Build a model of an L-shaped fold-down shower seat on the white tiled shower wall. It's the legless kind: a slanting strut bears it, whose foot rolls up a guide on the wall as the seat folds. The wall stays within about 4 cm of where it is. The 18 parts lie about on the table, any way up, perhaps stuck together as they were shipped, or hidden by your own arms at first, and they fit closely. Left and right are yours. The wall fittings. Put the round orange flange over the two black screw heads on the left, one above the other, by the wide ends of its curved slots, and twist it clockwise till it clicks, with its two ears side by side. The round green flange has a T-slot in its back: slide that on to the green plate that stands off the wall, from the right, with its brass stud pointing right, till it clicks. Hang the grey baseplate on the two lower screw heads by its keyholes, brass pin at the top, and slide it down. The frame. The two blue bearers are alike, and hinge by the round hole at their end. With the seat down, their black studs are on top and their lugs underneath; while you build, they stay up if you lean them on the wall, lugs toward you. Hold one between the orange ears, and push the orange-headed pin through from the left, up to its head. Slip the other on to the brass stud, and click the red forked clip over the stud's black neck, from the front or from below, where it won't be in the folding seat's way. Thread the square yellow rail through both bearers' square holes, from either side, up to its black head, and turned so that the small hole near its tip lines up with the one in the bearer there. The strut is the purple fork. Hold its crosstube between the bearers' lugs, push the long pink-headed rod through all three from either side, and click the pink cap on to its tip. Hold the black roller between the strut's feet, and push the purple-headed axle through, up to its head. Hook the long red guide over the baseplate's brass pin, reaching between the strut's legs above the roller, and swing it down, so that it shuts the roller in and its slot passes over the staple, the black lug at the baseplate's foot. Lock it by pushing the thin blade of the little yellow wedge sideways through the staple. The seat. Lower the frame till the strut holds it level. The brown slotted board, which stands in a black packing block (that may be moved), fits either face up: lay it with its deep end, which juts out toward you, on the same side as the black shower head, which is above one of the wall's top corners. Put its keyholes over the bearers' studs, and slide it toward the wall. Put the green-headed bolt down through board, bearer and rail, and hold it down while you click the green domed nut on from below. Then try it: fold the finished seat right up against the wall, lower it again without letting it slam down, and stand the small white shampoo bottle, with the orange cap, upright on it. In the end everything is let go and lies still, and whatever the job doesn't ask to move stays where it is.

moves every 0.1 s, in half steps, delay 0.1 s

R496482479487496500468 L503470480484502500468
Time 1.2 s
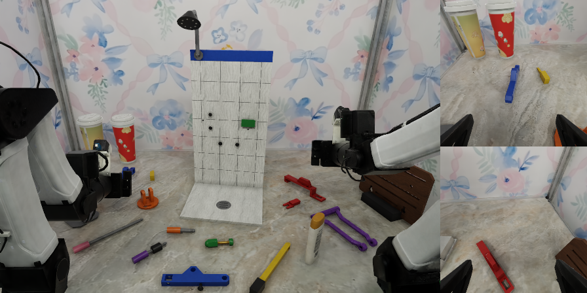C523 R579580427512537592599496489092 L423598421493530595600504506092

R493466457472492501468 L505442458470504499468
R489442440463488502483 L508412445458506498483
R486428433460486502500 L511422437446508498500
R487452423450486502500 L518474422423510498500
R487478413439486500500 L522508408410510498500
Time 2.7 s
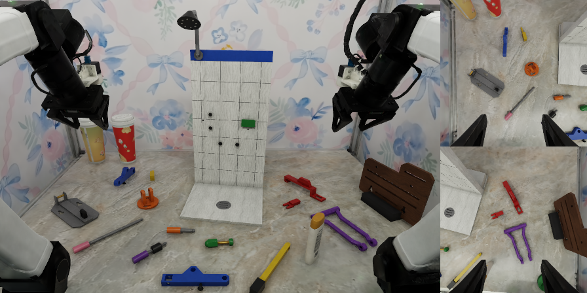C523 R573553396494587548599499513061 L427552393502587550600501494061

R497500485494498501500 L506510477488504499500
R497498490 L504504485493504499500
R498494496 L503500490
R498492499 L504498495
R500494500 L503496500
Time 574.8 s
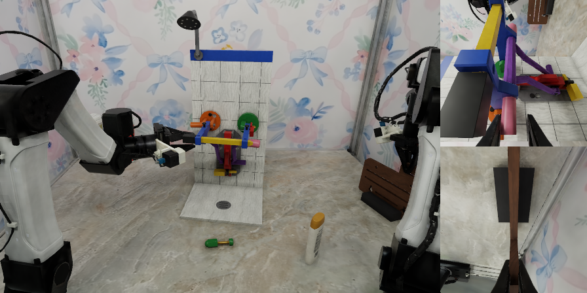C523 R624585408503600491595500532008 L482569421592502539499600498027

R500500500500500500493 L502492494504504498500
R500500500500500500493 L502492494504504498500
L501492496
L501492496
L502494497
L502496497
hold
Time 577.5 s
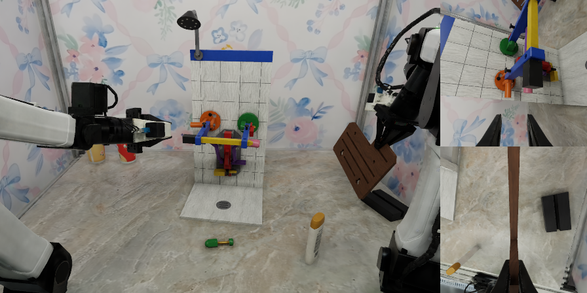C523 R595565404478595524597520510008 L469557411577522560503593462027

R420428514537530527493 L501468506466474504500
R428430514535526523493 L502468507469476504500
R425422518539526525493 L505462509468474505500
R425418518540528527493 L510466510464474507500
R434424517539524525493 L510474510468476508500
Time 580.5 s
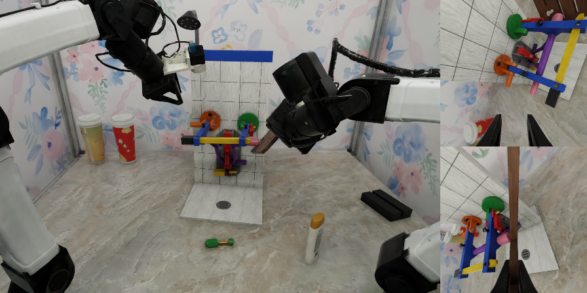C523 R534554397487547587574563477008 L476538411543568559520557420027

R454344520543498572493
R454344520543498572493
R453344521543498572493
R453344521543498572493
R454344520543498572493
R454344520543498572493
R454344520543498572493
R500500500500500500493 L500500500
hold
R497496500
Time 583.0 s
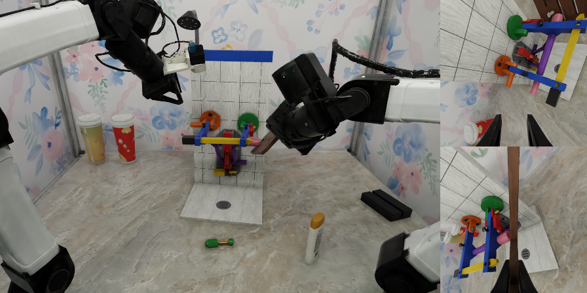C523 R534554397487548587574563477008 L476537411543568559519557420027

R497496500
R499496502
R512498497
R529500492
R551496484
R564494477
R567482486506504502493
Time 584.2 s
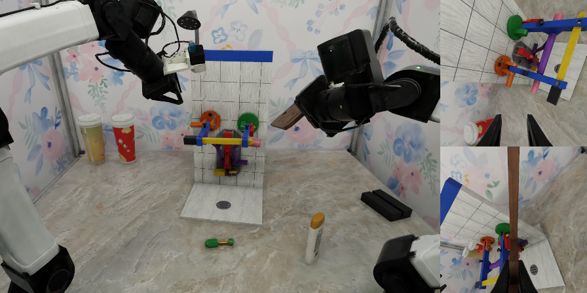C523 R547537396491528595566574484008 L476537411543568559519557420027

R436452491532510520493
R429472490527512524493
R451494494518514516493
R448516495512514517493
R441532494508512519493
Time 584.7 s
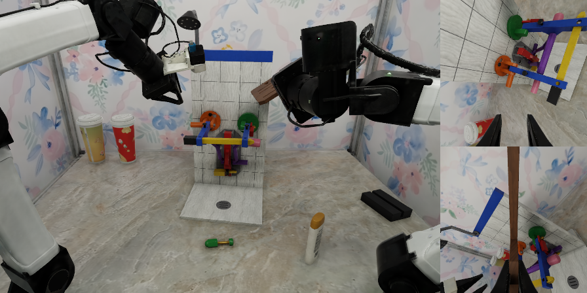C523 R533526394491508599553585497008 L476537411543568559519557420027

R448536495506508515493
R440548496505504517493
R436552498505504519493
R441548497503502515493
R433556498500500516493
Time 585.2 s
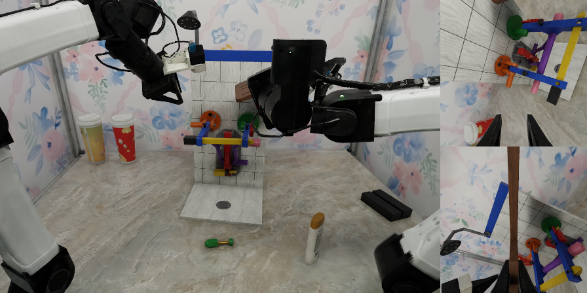C523 R520529393496501600538592501008 L476537411543568559519557420027

R432558500501502518493
R442554500500500516493
R432558502500500516493
R431552504500500523493
R441546504501498518493
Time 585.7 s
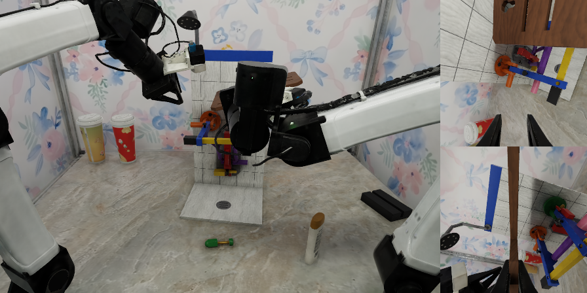C523 R508536393501499600524597500008 L476537411543568559519557420027

R437548506501498518493
R442544506501498518493
R438544507501498518493
R453540504501494508493
R461536505499494504493
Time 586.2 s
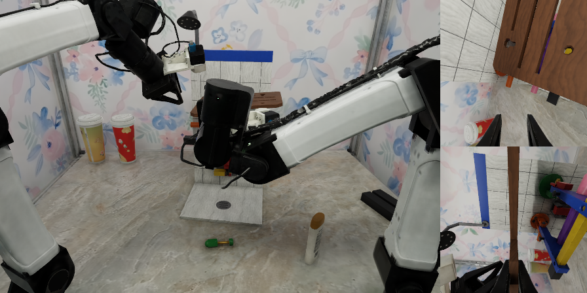C523 R498542394505498600507600501008 L476537411543568559519557420027

R465534506499494504493
R461536508499494502493
R462544506498494496493
R466544504498492493493
R466538504499492492493
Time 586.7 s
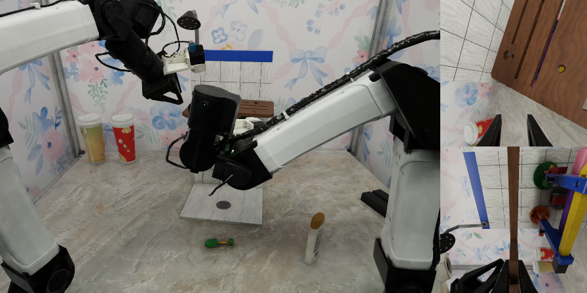C523 R495543395507498600497600502008 L476537411543568559519557420027

R466536504499492492493
R466538504497492490493
R469538504499492489493
R473536502498490486493
R476534501498490483493
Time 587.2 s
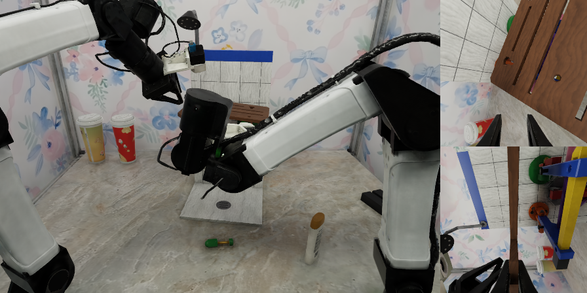C523 R492545396509498600491600503008 L476537411543568559519557420027

R479532501496490482493
R480530500496490482493
R482532501498490480493
R482534501497490478493
R482532501497490478493
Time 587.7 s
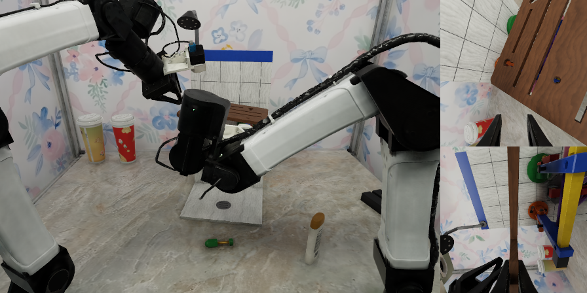C523 R492545396508498600490600503008 L476537411543568559519557420027

R484530500498490480493
R490526500498494483493
R496518499497496490493
R499510502
R502502501
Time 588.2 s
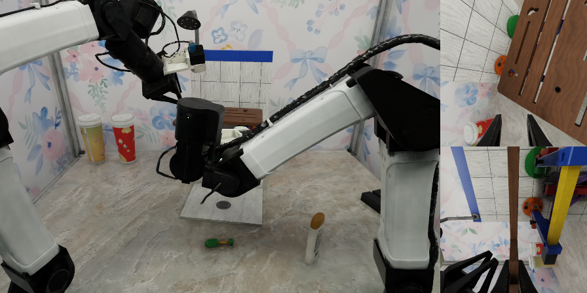C523 R489549396503499600500600501008 L476537411543568559519557420027

R503498500
R506496499
R506494499
R506494499
R506494499
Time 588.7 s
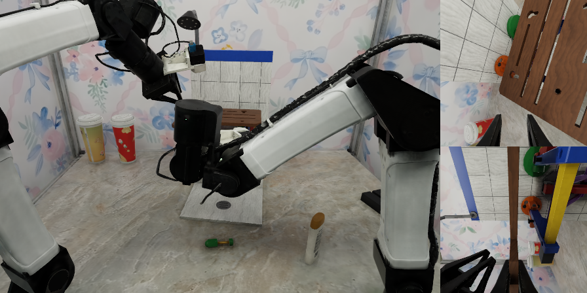C523 R489549396503500600500600500008 L476537411543568559519557420027

R506494499
R506494499
R504494501
R503494500
R503494500
R503494500
R503494500
R503494500
R504504498
R504512498502502501493
R505520497
R502522497
R500520497
R496524499
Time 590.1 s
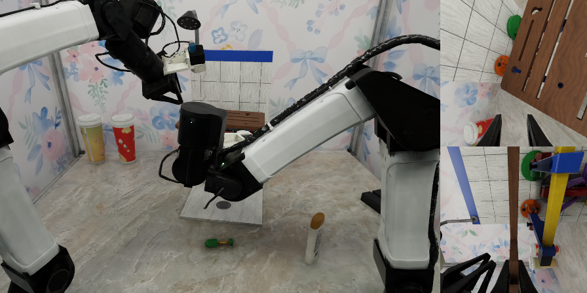C523 R491550396505499600497600501008 L476537411543568559519557420027

R493530499
R493534499499500494493
R490534500501500493493
R490532500499500492493
R490528500499498492493
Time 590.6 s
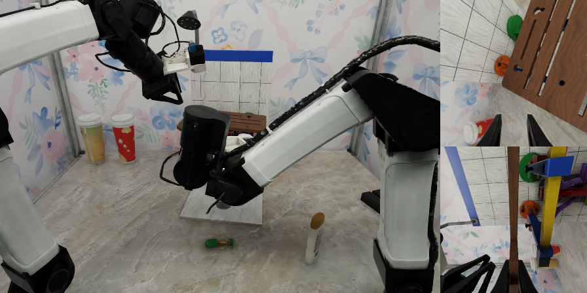C523 R491552396506498600495600502008 L476537411543568559519557420027

R490524500499498492493
R490522500499498492493
R490522500499498492493
R490520500499498492493
R493516499501498493493
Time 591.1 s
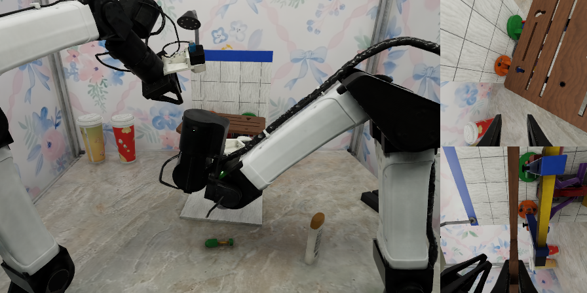C523 R491554395505499600497600502008 L476537411543568559519557420027

R494508501
hold
R497496500
R499496502
hold
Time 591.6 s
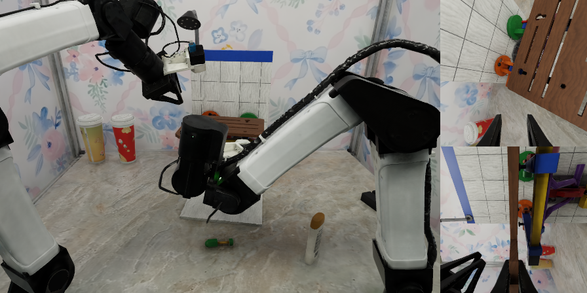C523 R490555395505498600499600502008 L476537411543568559519557420027

hold
hold
hold
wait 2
R503502500497502500493
R506506499
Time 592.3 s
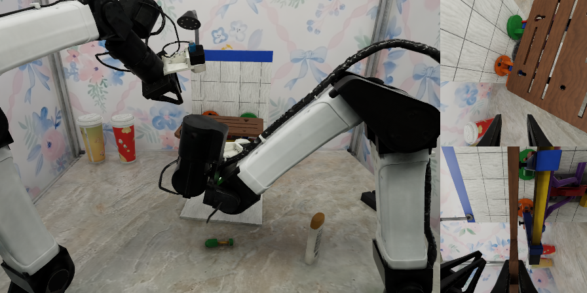C523 R490555395504498600499600502008 L476537411543568559519557420027

R506508499
R507504498
R507506498
R507510498
R507510498
R506508499
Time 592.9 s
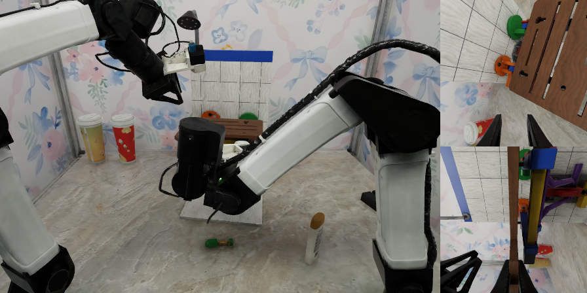C523 R490556395504499600501600501008 L476537411543568559519557420027

R506508499
R506508499
R506508499
R506508499
R500500500500500500493
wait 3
R501498498
R501496498
R504496498
R507496498
R505496497
R505496497
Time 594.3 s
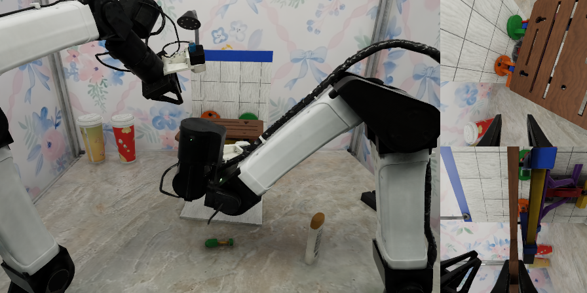C523 R490557395504499600501600501008 L476537411543568559519557420027

R504494498
R504494498
R504494498
R504494498
R504494498
R503494500
R501494498
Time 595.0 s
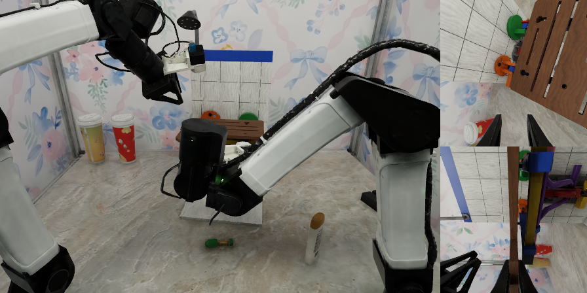C523 R491557395504499600501600501008 L476537411543568559519557420027

R501492498
R500492500
R500492500
R500492500
R500494500
R500496500
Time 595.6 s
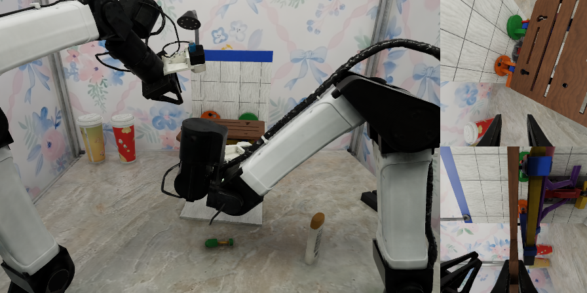C523 R491556395504499600500600501008 L476537411543568559519557420027

hold
hold
hold
hold
hold
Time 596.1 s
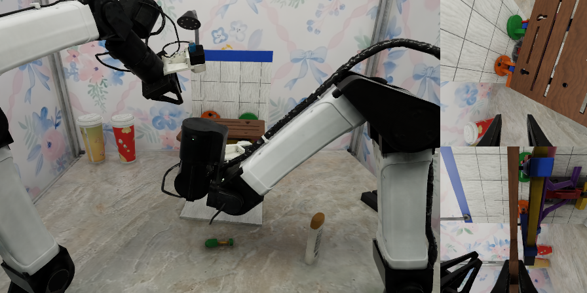C523 R491556395504499600501600501008 L476537411543568559519557420027

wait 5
R497498500
R494498501
R494500501
R494500501
R494504501
R494506501
R496508502
R496510502
R496512502
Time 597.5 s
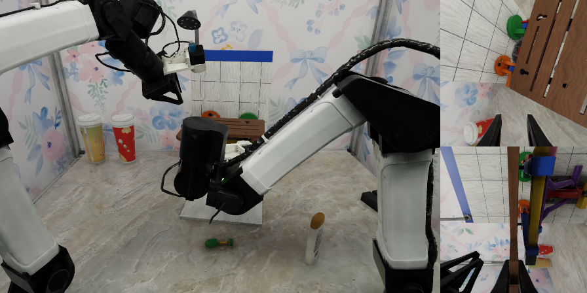C523 R491556395504499600500600501008 L476537411543568559519557420027

R496514502
R496518502
R497520500
R496522502
R496522502
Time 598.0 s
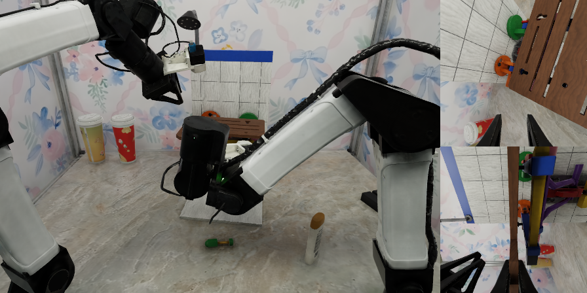C523 R491555395504499600498600502008 L476537411543568559519557420027

R496522502
R496524502
R496524502
R496524502499500494493
R497520500
R500514500
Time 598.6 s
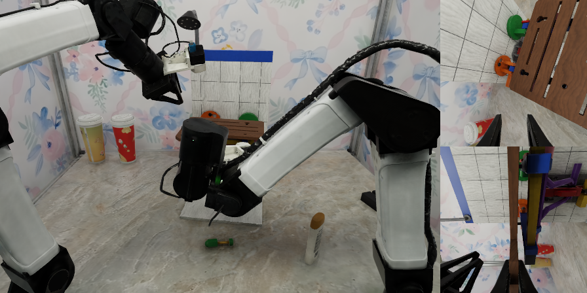C523 R491557395504499600500600501008 L476537411543568559519557420027

R500512500
R500510500
R500508500
R500508500
R500500500
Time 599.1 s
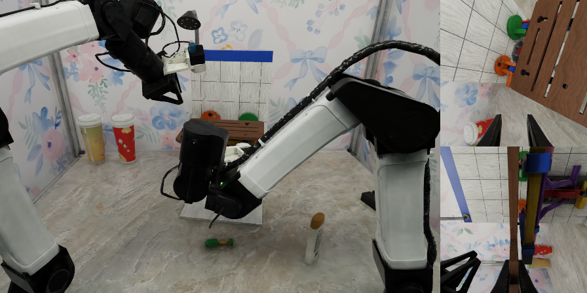C523 R491557395504498600501600501008 L476537411543568559519557420027

hold
R500494500
R500492500
R500492500
R500494500500500500509
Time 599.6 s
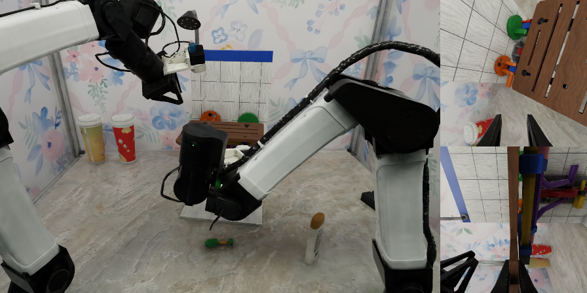C523 R491559395504499600501600501008 L476537411543568559519557420027

R500496500
R500496500
R500494500
R500494500
R500494500
R500494500
R500494500
R500494500
R500494500
R500494500
R500494500
R500494500
R500496500
R500496500
R500494500
R500496500
R500496500
R500496500
R500496500
R500496500
R500496500
R500496500
R500496500
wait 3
R502498501
R502500501
R502502504499502502500
R503504505
R503504505
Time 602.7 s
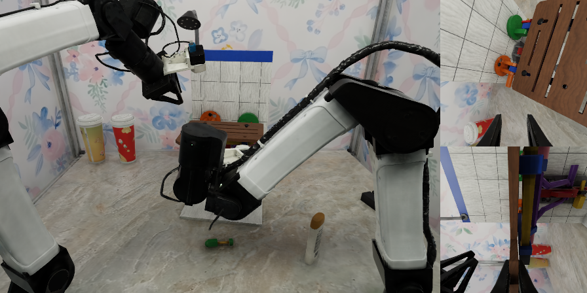C523 R490558395505499600500600501008 L476537411543568559519557420027

R503504505
R503504505
R505504504
R503504502
R502504501
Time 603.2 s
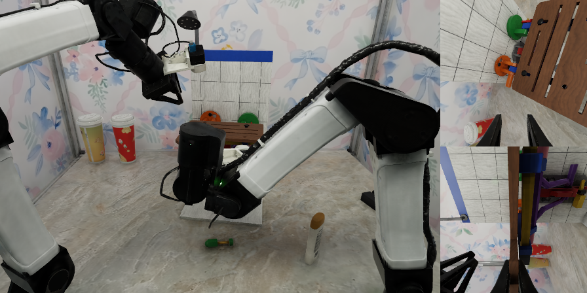C523 R490559395505499600500600501008 L476537411543568559519557420027

R502504501
hold
R502504501500500497500
R500506500
R500508500499500494500
R500510500499500494500
R500510500499500494500
R500510500499500494500
R500510500499500494500
R500510500499500494500
R500510500499500494500
R500510500
R500510500
R500508500
R500508500
R500506500
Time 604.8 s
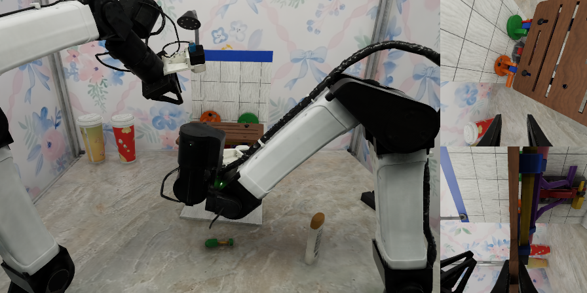C523 R491559395505499600502600500008 L476537411543568559519557420027

R500506500
R499504502
R499504502
R499504502
R499504502
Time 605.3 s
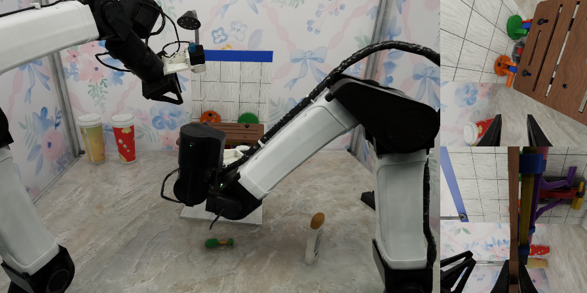C523 R491559395505499600502600501008 L476537411543568559519557420027

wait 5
R501502506
R500502510
R500502516
R502500520
R501500521
R503500522
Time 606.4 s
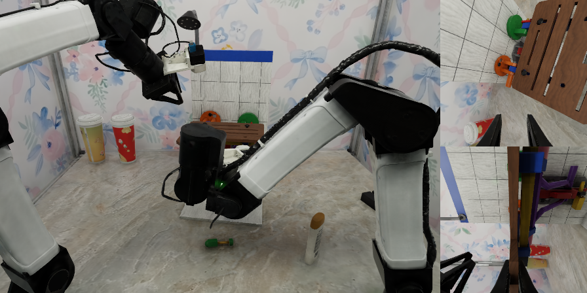C523 R491559396504499600502600501008 L476537411543568559519557420027

R502500520
R502500520
R504500518
R506500518
R506500518
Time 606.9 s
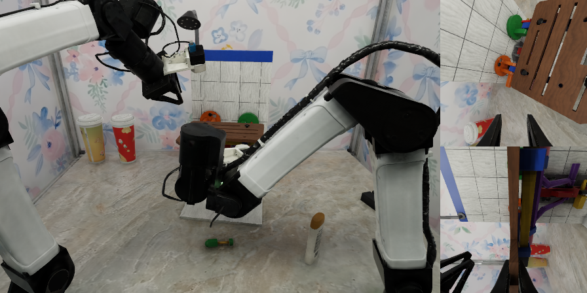C523 R490559397503499600502600501009 L476537411543568559519557420027

R506500515
R508500516
R508500516
R511502511498506496500
R515504504499506494500
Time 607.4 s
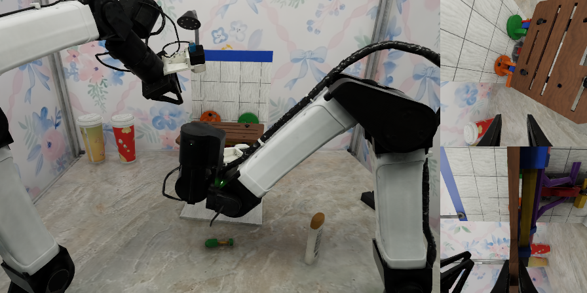C523 R490559397502499600502600501008 L476537411543568559519557420027

R518506504498508493500
R516506505498508493500
R516506505499508494500
R517506508499506494500
R517506511499506494500
R517506514498506493500
R519506515498508493500
R520506516498508493500
R520504516498510496500
R520504516498510496500
R520504516498510496500
R520504516498508496500
R520504516498508496500
R520504516498508496500
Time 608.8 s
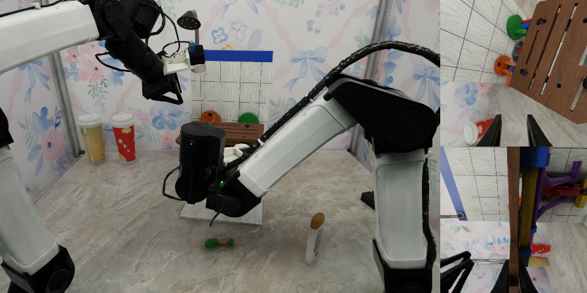C523 R490559397502499600502600501009 L476537411543568559519557420027

R522504514498510496500
R522504514498510496500
R522504514498510496500
R522504514498510496500
R522504514498510496500
R517502511498506496490
R511502509500504497492
